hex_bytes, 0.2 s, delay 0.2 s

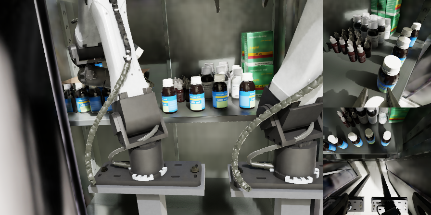R 174 -41 580, 8 89 45, 99 -1 -16, 93. L -56 152 768, 85 32 42, 46 -5 -89, 28. Camera 248, -3 29 96, 100 10 0

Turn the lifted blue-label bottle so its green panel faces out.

8008008008008008000008827D27CF83A7F67E0D3C
